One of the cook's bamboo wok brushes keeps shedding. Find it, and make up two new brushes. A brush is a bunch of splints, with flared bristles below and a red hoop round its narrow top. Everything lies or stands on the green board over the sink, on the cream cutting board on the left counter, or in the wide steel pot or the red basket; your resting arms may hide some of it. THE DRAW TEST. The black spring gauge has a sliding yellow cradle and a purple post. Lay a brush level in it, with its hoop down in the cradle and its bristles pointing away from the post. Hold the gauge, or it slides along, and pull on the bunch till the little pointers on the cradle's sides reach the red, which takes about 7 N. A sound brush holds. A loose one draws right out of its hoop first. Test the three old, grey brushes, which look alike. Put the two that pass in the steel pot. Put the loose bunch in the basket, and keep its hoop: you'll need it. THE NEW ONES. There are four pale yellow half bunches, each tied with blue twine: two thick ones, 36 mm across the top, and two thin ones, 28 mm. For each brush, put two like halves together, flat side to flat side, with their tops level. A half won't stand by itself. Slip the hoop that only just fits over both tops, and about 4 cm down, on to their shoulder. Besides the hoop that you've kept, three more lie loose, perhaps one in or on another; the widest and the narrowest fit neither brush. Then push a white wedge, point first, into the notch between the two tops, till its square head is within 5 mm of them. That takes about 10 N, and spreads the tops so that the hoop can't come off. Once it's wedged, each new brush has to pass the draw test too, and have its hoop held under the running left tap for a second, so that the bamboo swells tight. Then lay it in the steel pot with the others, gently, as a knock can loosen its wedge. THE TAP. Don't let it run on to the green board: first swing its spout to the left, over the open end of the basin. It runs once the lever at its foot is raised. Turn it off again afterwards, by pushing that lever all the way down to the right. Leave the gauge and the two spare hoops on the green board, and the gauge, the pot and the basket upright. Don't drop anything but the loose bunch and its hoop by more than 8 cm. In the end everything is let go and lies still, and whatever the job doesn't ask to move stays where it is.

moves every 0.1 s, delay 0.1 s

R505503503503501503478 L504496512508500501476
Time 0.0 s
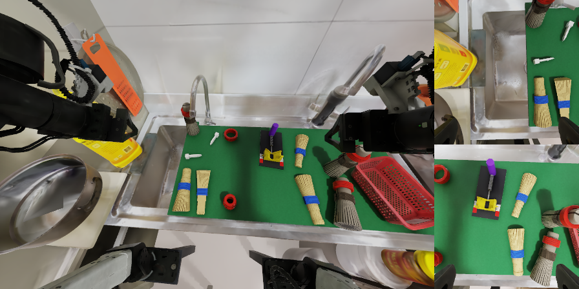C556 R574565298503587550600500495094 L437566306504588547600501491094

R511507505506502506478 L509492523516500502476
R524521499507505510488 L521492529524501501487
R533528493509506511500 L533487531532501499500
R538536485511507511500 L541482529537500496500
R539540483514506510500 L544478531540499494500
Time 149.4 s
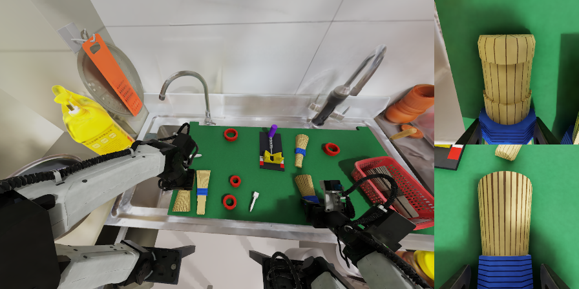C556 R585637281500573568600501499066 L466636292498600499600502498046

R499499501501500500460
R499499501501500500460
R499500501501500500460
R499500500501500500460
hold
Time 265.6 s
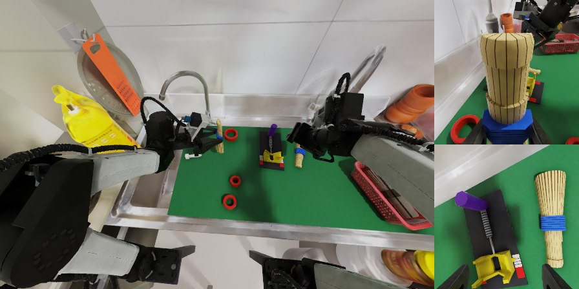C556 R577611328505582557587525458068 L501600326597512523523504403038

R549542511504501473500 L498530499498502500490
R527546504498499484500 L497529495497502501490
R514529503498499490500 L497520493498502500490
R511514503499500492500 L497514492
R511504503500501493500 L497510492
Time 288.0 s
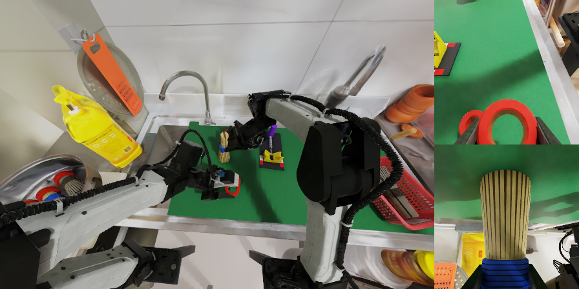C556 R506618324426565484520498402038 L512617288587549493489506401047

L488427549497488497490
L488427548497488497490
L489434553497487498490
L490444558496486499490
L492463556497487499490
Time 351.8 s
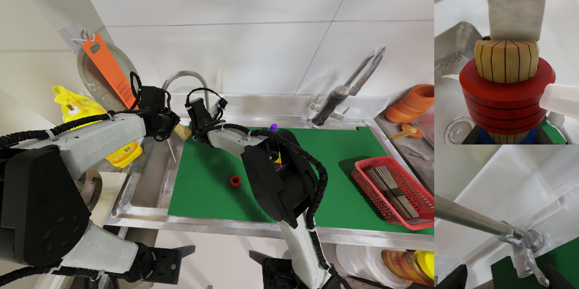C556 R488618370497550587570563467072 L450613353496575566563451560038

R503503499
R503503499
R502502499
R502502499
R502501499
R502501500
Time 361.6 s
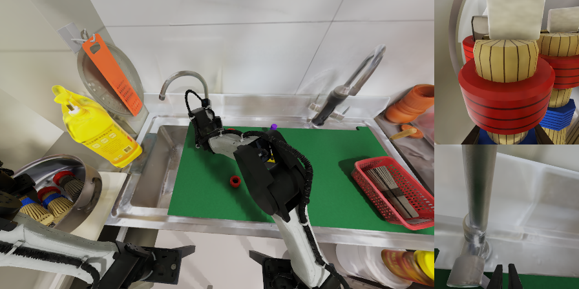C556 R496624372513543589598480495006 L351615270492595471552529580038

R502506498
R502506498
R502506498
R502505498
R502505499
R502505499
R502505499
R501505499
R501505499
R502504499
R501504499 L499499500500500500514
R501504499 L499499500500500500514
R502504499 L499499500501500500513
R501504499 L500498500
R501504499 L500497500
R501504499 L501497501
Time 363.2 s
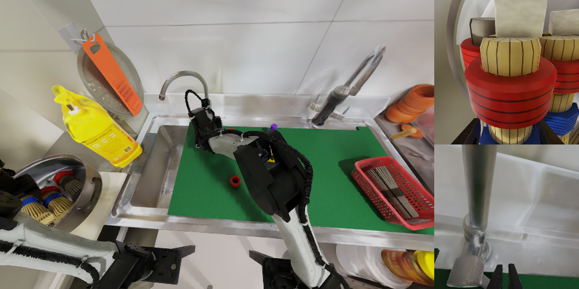C556 R496624372513543589598480495006 L350617270492595470552529580051

R501504499 L501497501
R501504499 L501497501
R500492494 L509490499499500497500
R499479490500500500500 L516483498497500494500
R506465479498499501500 L515475501498500495500
R510451472497498503500 L513472503498500496500
R525446463494497506500 L507475509504499501500
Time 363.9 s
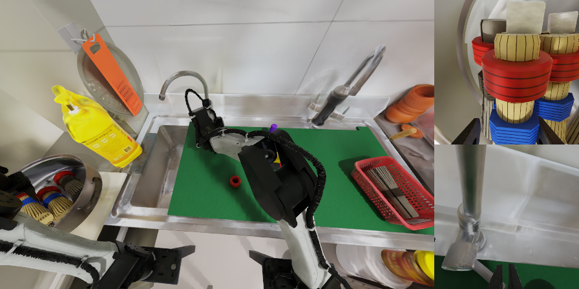C556 R499622366515548586597476497006 L350611271491595471552530580051

R535441459493497510500 L501480513508499506500
R544440456492497513500 L505482511514498508500
R545441456491498515500 L506476511519498512500
R540446453489496516500 L511465510526497517500
R536452450487495516500 L511458511531497521500
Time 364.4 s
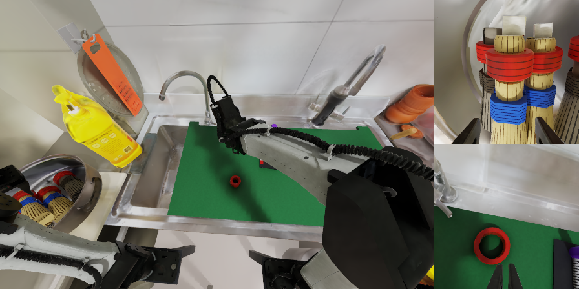C556 R519609346511567574598479505006 L351605274484597480551525582051

R537456449487494515500 L511458511534498521500
R540458450487494513500 L508460510534497521500
R539459451489494512500 L504466509530498519500
R537460451490494510500 L503471509527498517500
R527463461495494508500 L505479506521498513500
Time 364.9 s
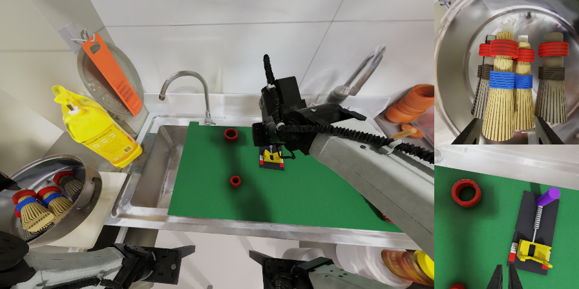C556 R542597323501584555600495507006 L359592273463592509546510588051

R520464472499495505500 L508486502515498508500
R506466491505495503500 L505490503511498505500
R498469505509495502500 L501492504509498504500
R493470515512496502500 L499493505508498504500
R493469519514497502500 L499494504507499504500
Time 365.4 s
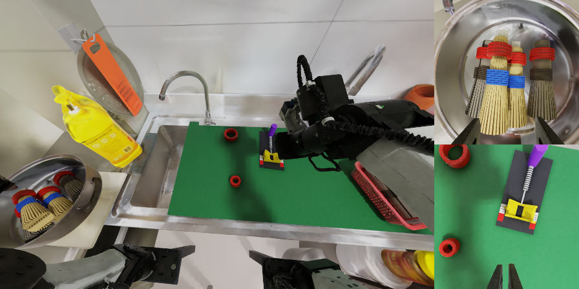C556 R550595309497591542600499509006 L361589272457589518544503590051

R494468521515498502500 L499493504507499504500
R494468522515498502500 L499492504507499504500
R494471520514498502500 L498492503506499503500
R495478517512498502500 L498494503504499502500
R497487513508499501500 L499499502
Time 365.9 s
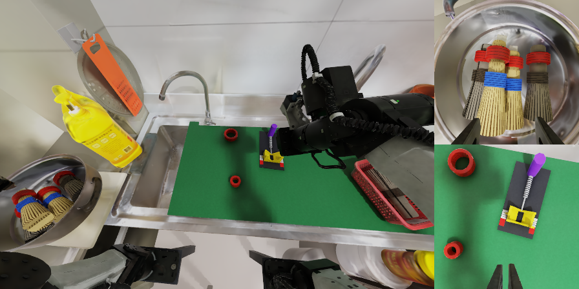C556 R550590311496588547599500510006 L361588273455587522543500590051

R498493510505500501500
R499497507503500501500
R499499504
R500501502
R500502500
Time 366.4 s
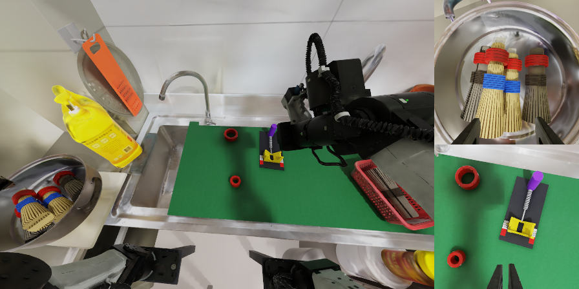C556 R549587314494585553599500511006 L361588273454586523543499590051

R500502499
R500502499
R500502499
R500502499
R500502499
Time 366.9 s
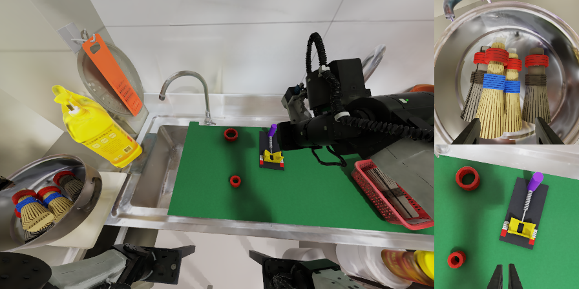C556 R549587314494585553599500511006 L361588273454586523543499590051

R500502499
R500502499
R500502499
R500502499
R501502499
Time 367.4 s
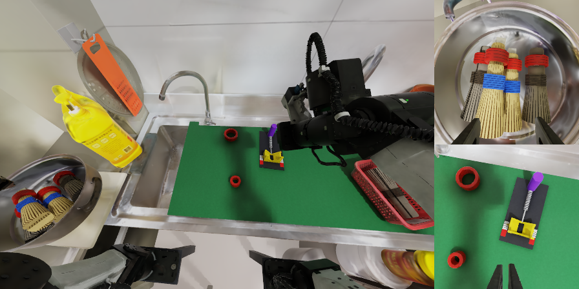C556 R549587314494585553599500511006 L361588273454586523543499590051

R501502499
R500502499
R500502499
R500502499
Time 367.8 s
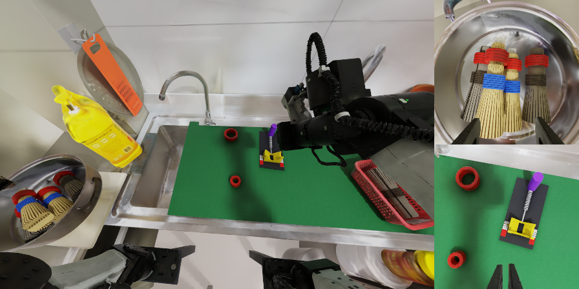C556 R549587314494585553599500511006 L361588273454586523543499590051

R501502499
R500502499
R500502499
hold
R500502499
R500502499
done
